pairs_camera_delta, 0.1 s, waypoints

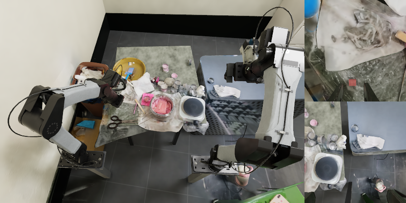R 337 -97 661, 2 5 100, 100 3 -2, 92. L -185 3 915, 14 25 96, 87 43 -24, 29. Camera 821, 0 -52 -86

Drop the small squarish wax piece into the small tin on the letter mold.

R: position x=+0 y=+0 z=+0 | L: position x=-2 y=+6 z=+10 rotation rx=-1.7 ry=-2.0 rz=-2.4 grip=+1
